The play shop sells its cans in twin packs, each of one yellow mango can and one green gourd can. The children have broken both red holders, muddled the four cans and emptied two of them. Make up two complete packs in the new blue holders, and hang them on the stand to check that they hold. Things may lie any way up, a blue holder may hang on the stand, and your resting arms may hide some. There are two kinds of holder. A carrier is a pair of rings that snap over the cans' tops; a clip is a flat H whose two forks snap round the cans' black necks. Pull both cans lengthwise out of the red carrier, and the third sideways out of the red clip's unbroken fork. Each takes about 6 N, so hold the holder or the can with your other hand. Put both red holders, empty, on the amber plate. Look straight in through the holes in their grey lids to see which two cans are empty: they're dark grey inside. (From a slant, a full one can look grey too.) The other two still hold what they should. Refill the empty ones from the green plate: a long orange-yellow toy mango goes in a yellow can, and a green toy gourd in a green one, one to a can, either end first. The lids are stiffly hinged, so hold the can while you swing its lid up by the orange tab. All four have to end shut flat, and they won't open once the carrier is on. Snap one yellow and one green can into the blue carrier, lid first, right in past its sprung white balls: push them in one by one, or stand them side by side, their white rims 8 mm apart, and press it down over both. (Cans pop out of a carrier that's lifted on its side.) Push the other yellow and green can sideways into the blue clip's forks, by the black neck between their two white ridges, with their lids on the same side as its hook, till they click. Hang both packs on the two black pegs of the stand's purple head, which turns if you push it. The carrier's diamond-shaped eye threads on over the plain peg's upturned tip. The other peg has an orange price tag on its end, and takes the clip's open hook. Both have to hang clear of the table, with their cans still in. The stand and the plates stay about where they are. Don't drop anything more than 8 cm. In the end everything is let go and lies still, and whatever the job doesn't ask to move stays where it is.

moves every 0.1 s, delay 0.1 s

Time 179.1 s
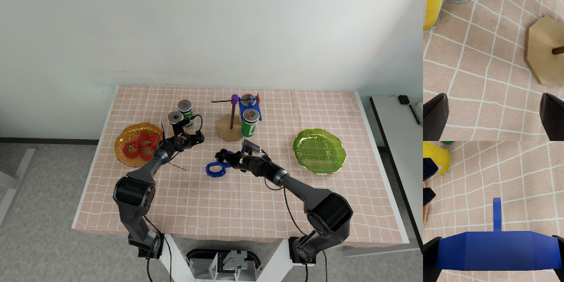C560 R507725356451575545582557493092 L476731382535580548585451519080

R477487517536484494490 L526456463471497489500
R477487516536486492490 L516465466475497494500
R476487516537487490490 L509472471480497497500
R478488514537489488490 L505483483489498499500
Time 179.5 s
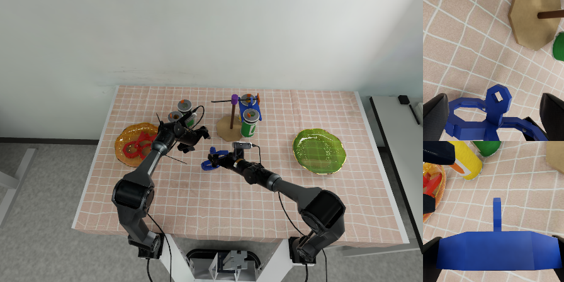C560 R501725360448563557584549524092 L483719372542587526579451536080

R480488513536492488490 L504490492495499500500
R484488511536494486490 L504494499
R487488510536496484490 L504495501
R491487508535498482490 L504495502
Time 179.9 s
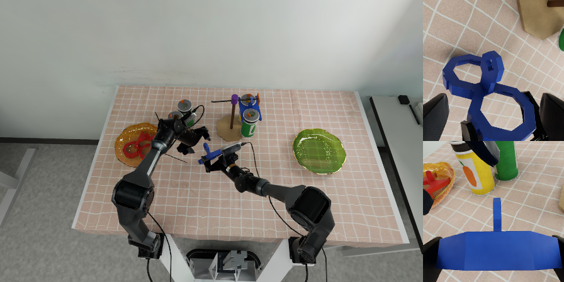C560 R493725363449547572585516550092 L483716368541589517578455543080

R494487506534499481490 L504496502
R498486504533501481490 L504497501
R500486502531502481490 L502499501
R502486501526503485490
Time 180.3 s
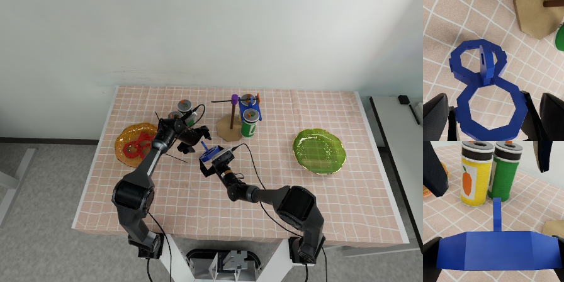C560 R491726364455534583583482553092 L484714368542589518578455543080

R502486501521503488490
R502486502513502494490
R501487502508502498490
R501488503504501501490
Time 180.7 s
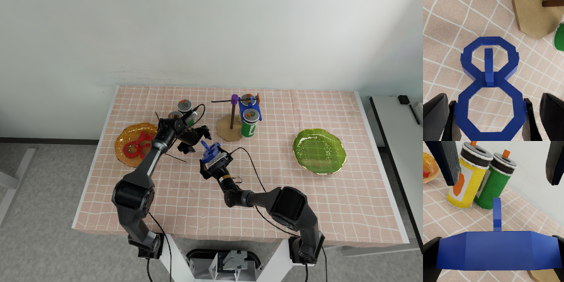C560 R491725363461523589578456545092 L484714368542589518578455542080

R500489502504501502490
R500489502503501502490
R500489502503501502490
R499491502503500502490
